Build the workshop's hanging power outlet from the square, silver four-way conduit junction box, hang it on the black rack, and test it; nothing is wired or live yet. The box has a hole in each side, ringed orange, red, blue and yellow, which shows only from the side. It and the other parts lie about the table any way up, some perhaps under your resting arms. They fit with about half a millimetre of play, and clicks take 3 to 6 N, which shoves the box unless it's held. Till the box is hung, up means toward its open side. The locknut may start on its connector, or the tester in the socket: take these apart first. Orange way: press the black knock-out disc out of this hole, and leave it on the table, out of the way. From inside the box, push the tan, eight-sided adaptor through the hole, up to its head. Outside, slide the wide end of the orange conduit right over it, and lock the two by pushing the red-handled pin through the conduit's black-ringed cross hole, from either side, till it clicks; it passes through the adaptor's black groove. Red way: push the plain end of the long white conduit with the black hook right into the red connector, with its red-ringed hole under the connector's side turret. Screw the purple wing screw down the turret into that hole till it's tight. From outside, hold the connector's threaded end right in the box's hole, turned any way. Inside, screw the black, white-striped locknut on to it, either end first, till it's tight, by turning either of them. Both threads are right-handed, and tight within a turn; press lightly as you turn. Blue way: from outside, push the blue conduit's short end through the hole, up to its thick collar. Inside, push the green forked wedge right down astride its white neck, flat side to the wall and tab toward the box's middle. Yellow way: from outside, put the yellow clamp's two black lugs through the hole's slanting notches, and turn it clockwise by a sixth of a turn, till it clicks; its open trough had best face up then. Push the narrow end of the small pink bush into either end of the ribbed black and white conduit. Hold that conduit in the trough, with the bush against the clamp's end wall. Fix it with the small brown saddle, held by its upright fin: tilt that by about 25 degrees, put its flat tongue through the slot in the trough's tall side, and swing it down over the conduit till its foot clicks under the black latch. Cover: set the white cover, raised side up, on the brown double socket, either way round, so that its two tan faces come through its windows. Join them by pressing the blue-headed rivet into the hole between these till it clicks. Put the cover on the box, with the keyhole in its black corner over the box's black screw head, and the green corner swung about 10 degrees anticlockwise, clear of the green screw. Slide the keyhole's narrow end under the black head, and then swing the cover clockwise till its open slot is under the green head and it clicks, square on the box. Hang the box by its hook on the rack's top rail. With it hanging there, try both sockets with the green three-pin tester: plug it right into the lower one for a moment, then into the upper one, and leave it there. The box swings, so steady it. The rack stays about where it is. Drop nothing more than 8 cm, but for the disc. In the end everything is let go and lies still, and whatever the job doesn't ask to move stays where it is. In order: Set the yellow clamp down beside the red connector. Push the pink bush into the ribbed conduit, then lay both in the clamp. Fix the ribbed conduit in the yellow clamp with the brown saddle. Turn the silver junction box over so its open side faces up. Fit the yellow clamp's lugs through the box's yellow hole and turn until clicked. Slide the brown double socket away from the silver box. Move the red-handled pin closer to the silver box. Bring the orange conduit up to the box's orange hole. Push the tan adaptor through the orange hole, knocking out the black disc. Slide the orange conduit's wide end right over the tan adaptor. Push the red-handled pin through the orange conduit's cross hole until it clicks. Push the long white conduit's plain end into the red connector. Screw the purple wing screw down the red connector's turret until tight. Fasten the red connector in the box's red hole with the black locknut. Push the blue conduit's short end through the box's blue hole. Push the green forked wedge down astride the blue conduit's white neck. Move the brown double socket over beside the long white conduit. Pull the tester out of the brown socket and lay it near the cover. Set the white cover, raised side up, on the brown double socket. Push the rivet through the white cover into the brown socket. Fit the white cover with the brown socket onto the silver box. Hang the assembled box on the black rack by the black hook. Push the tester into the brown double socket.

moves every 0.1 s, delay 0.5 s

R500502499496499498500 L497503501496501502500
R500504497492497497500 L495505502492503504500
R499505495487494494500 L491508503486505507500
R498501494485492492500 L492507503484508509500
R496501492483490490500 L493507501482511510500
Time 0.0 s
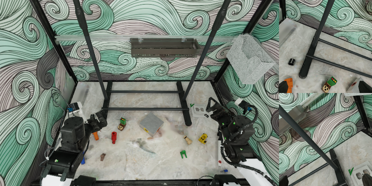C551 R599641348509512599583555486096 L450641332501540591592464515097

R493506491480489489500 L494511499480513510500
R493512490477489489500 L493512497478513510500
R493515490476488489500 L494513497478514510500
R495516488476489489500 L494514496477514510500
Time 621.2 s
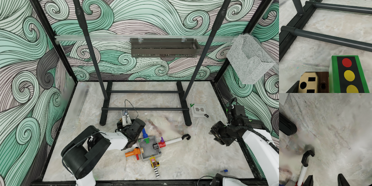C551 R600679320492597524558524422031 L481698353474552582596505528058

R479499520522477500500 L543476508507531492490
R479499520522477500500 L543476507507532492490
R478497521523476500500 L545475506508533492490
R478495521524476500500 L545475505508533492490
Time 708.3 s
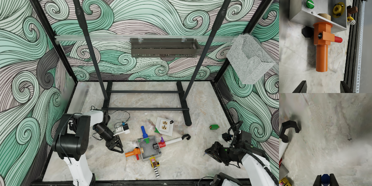C551 R593695305466588532575547453009 L480699308564562455521430432045

R477491530525481501492
R476491530525481501492
R476490530525480501492
R476489530525480501492
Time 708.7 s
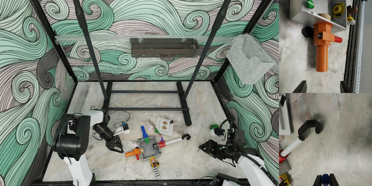C551 R587695310459583538581552473009 L480699308564562455521430432045

R476489530526480501492
R475488528526480501492
R475488527526480501492
R476487527526480501492
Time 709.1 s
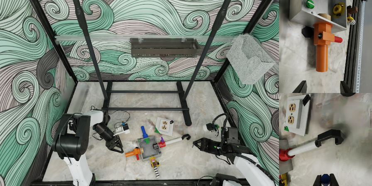C551 R579694317450575543584555501009 L480699308564562455521430432045

R476487526526480501492
R475486526527479501492
R474484527528479502492
R474481529529478502492
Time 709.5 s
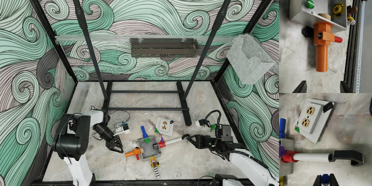C551 R572694323442568544581553525009 L480699308564562455521430432045

R474478531530478502492
R473477531531478502492
R473479529530478502492
R473481526529478503492
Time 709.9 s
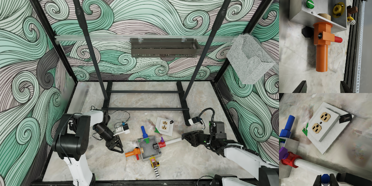C551 R566696328434562542574547547009 L480699308564562455521430432045

R473482525528478503492
R473482524528478503492
R474483522527478503492
R481484515522483503492
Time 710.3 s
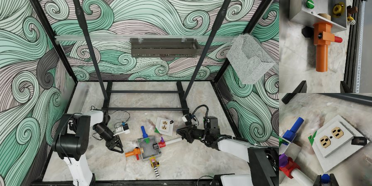C551 R558695335426555539563537569009 L480699308564562455521430432045

R483486512519484503492
R484488510517485503492
R484490510516486503492
R488493505512489503492
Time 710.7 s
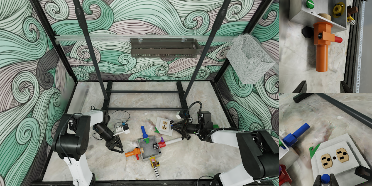C551 R551695342419548533547522585009 L480699308564562455521430432045

R491496501509492503492
R493498501508494503492
R494500502507495503492
R495500503507495503492
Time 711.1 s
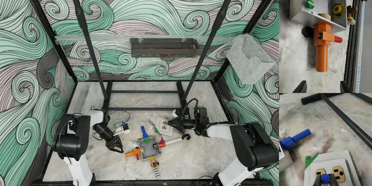C551 R547693346414543528535509593009 L480699308564562455521430432045

R495500504507495504492
R495497504507496504492
R495494503507496504492
R496491502507497504492
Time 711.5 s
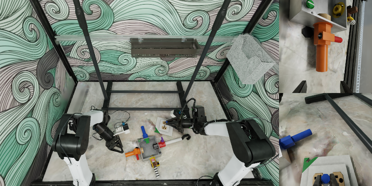C551 R545695347413542525530505595009 L480699308564562455521430432045

R496490502506497504492
R496491501506497504492
R496492500505497504492
R497493500504497503492
